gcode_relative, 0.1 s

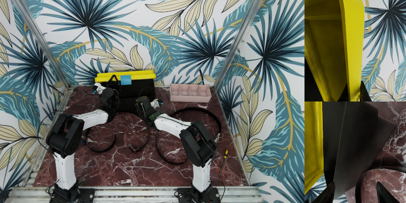R 451 -7 144, 78 28 -55, -46 -35 -82, 64. L 559 143 270, 99 9 14, -14 -2 99, 14. Camera -106 -59 894, 62 -2 -79, -1 -100 2

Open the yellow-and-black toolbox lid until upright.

T1 G91 G1 X2.4 Y0.4 Z-1.5 A0.3 B0.4 C-0.3 S64.0
T2 G91 G1 X0.2 Y1.2 Z-1.7 A-0.6 B0.1 C0.5 S11.3
